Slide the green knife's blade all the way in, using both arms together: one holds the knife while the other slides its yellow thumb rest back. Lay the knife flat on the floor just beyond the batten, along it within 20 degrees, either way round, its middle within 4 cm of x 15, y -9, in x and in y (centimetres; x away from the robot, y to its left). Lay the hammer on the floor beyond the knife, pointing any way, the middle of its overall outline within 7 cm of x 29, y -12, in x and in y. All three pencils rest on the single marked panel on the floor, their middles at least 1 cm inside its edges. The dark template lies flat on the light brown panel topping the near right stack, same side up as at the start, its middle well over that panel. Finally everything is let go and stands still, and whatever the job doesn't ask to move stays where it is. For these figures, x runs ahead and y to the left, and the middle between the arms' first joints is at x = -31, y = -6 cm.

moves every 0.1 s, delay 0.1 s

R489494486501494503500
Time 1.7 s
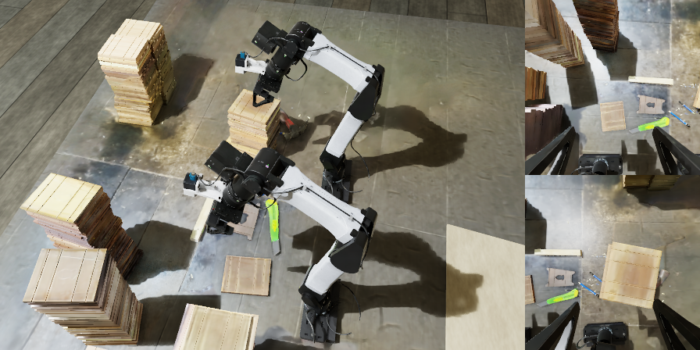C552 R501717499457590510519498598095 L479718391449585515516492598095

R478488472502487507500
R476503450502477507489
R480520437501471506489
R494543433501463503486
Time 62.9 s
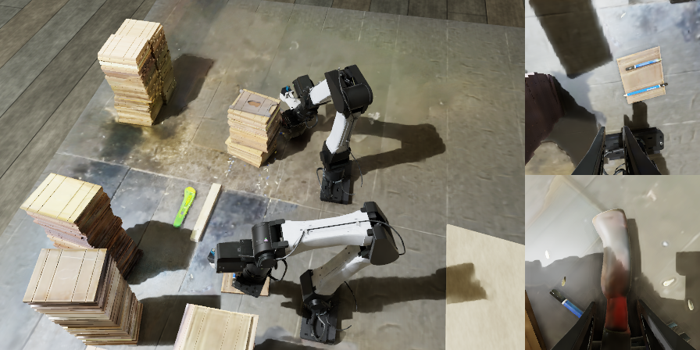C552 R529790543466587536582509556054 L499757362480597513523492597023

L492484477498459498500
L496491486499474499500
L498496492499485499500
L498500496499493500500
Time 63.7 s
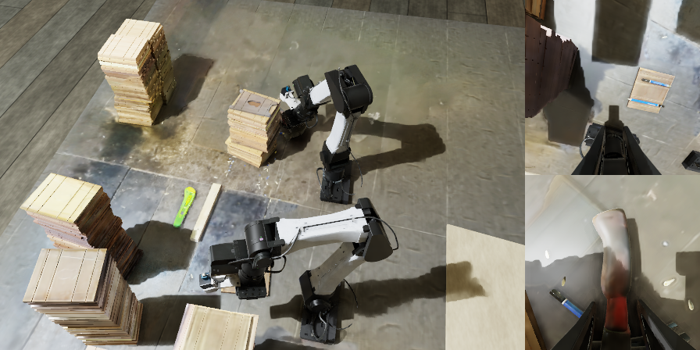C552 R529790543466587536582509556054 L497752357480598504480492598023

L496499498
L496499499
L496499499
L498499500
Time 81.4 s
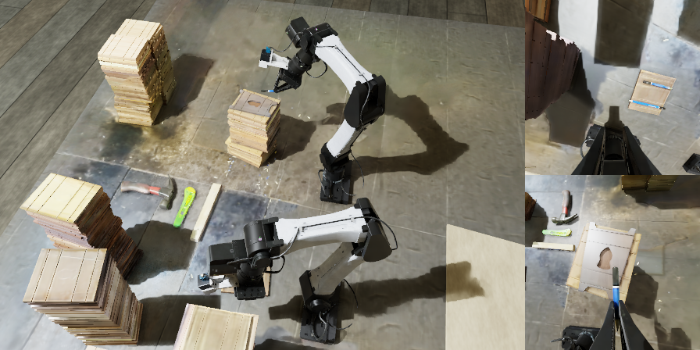C552 R514726512445584498507507599008 L496752356480598503479493598023

R475487431510466509493
R475497423508464510493
R475505423506465510493
R475512426504470510493
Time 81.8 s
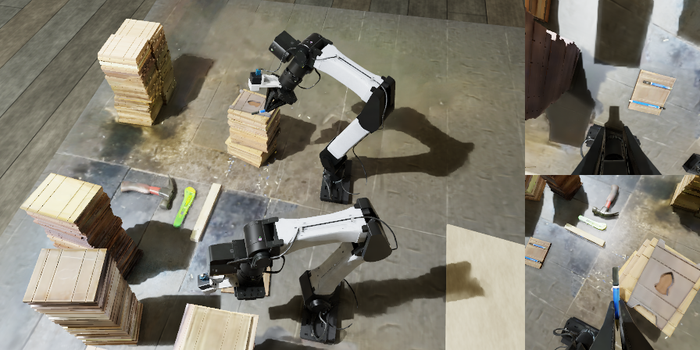C552 R508727487448583480468503595008 L496752356480598503479493598023

R474514427502474510493
R475516427500477511493
R474515428499479511493
R475517427498480511493
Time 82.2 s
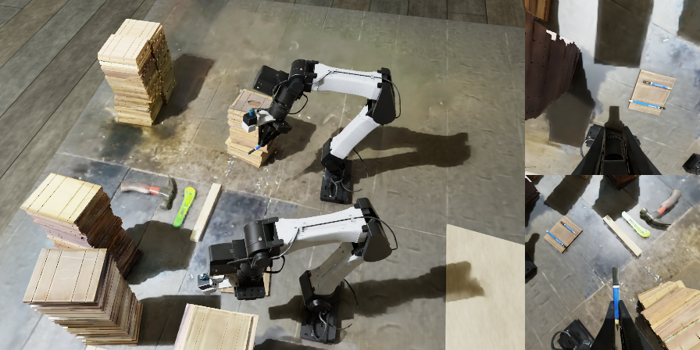C552 R505737460460584463436503577008 L496752356480598503479493598023

R474518426496480510493
R475522425495479509493
R476522424495479509493
R479522423494478510493
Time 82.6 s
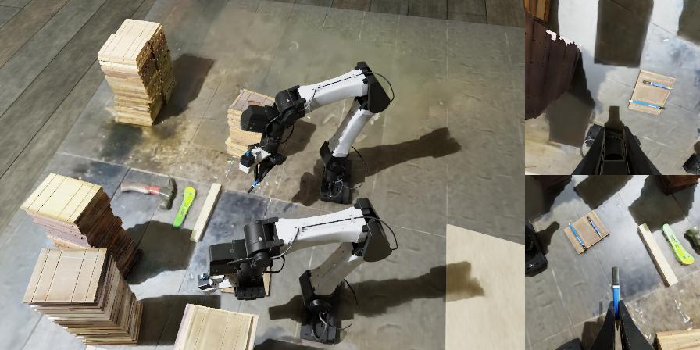C552 R503750436474585454417505556008 L496752356480598503479493598023

R481521421493477509493
R482522422492476509493
R482521420491475508493
R476520416487474512493
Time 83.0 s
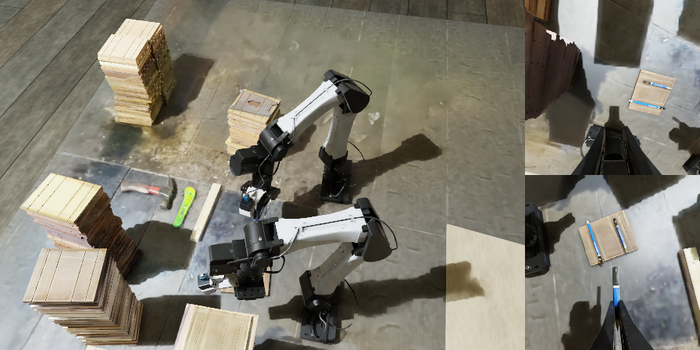C552 R503766414490587451406508534008 L496752356480598503479493598023

R471519412483474515493
R474523428483481515493
R479525445484487514493
R483512464485492512493
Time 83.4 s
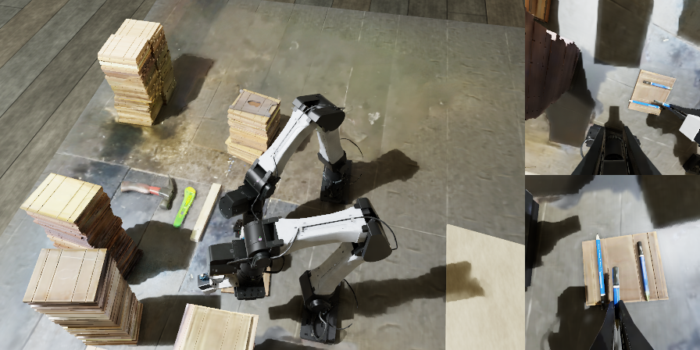C552 R500783394499585447401507513008 L496752356480598503479493598023

R485505475487495510493
R489499483489496508493
R492500488491497506493
R496499491493497505493
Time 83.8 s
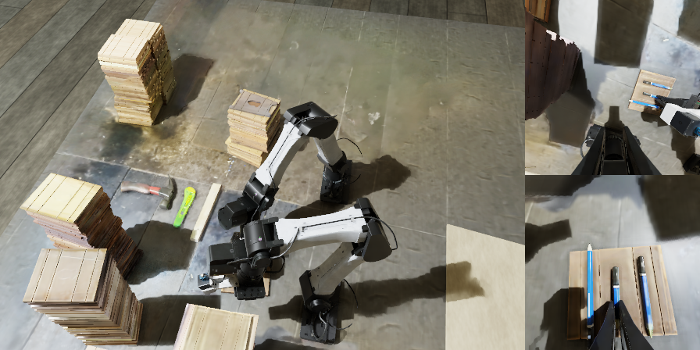C552 R497789389496581442400502510008 L496752356480598503479493598023

R497498493495497503493
R498498495496497502493
R499498496497497502493
R499498497497498502493
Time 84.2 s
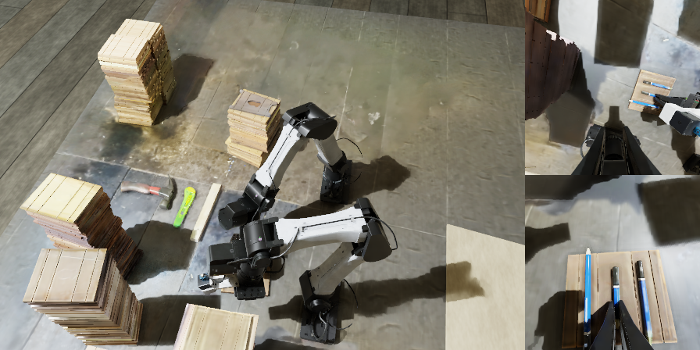C552 R497789388495579439400500509008 L496752356480598503479493598023

R499497497497498502493
R499498497497498502493
R499498498498498501493
R499498498
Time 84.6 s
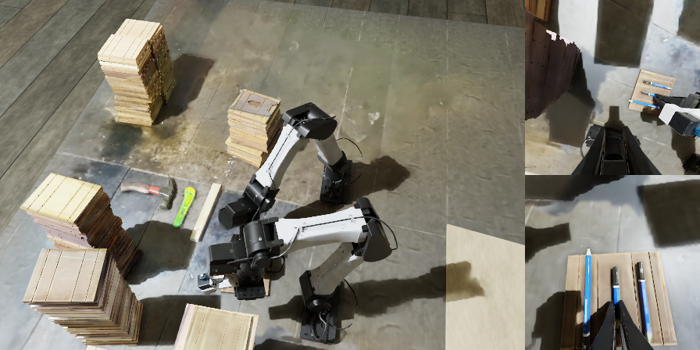C552 R497789388494579438400499508008 L496752356480598503479493598023

R499498499
R499498499
R499498499
R499498499
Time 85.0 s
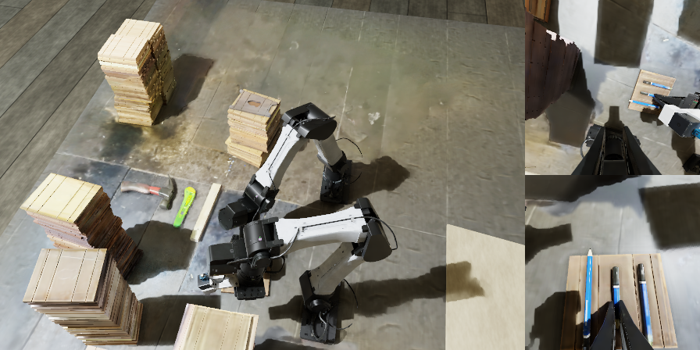C552 R497789387495578438400499506008 L496752356480598503479493598023

R499498499
R499498499
R499498499
R499498499
R499498500
R499498499499501500517
R499498499499501500517
R500498499499500500514
R499498500
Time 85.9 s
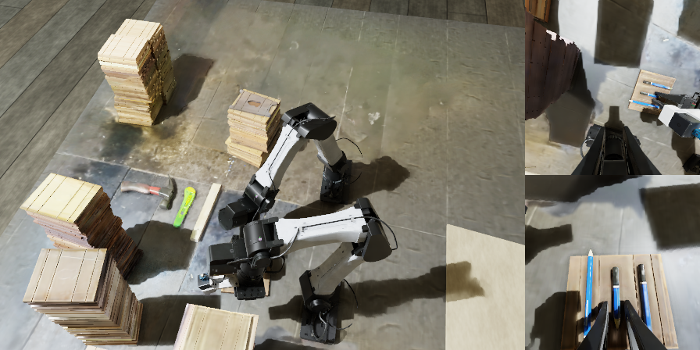C552 R497789387495578437400499506023 L496752356480598503479493598023

hold
hold
R501482501
R503466503
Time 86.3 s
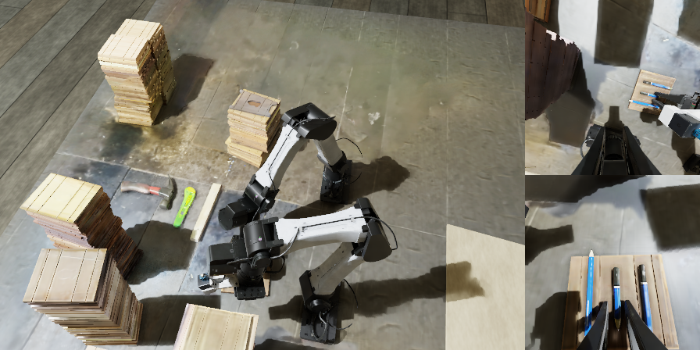C552 R497789387496578437400499506023 L496752356480598503479493598023

R504436506497500503500
R502408507494500507500
R514416520492500506500
R527441534494500502500
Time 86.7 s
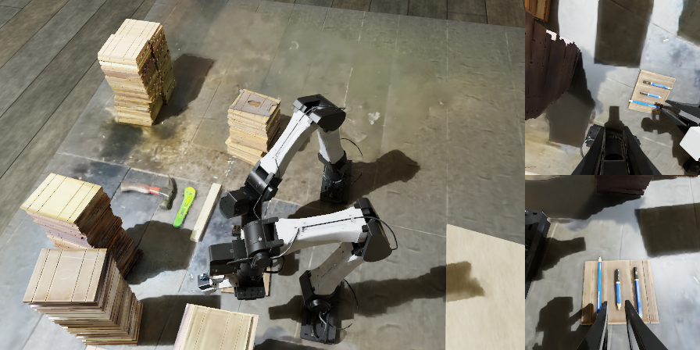C552 R498772389493576435400497506023 L496752356480598503479493598023

R534478539498500497500
R533502535502499494500
R522507521502499495500
R512502511
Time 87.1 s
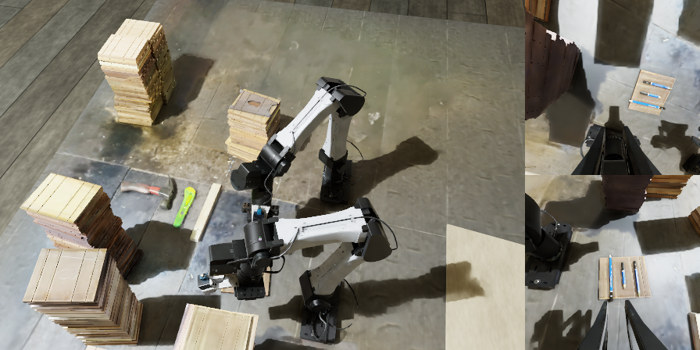C552 R506762398493573432400498508023 L496752356480598503479493598023

R506497505
R504495503
R503495503
R503495503
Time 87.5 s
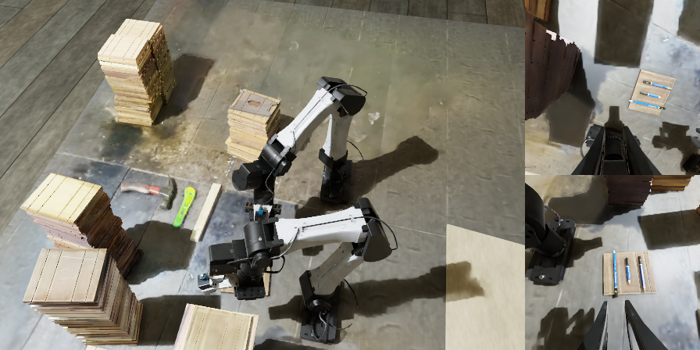C552 R508763399495574433400500507023 L496752356480598503479493598023

R502496503
R502498502
hold
hold
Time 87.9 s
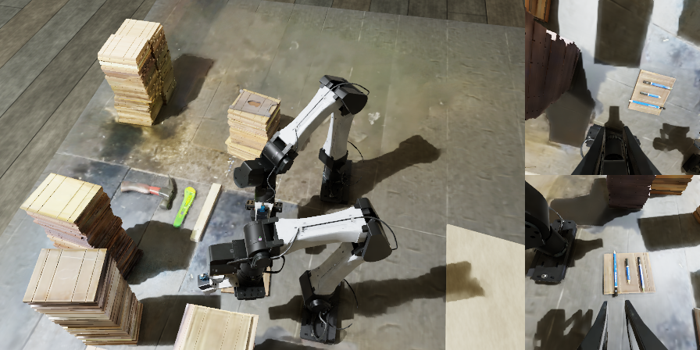C552 R508762400494573432400499507023 L496752356480598503479493598023

hold
hold
hold
hold
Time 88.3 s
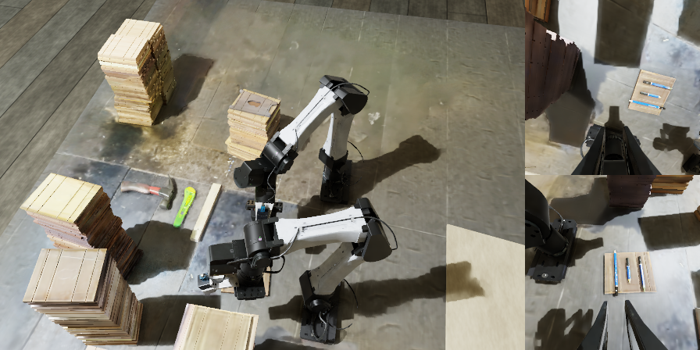C552 R508762400495573432400499507023 L496752356480598503479493598023

hold
hold
hold
hold
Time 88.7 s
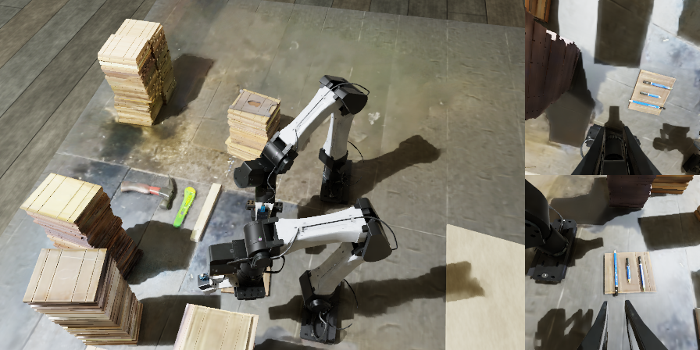C552 R508762400495573432400499507023 L496752356480598503479493598023

hold
hold
hold
hold
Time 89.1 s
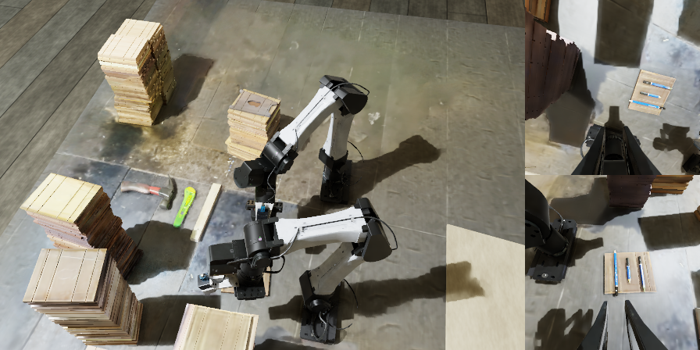C552 R508762400495573432400499507023 L496752356480598503479493598023

done
